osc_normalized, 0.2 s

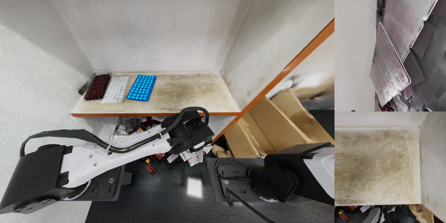R 281 -175 690, 49 -1 -87, 0 -100 1, 43. L 306 -96 65, 85 29 -44, -43 -11 -90, 52. Camera 1 1 688, 58 1 -81, 0 -100 -1

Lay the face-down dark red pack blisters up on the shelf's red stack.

[0.000, 0.000, 0.000, 0.000, 0.000, 0.000, 0.08, 0.000, 0.004, 0.000, 0.000, 0.000, 0.000, -0.13]
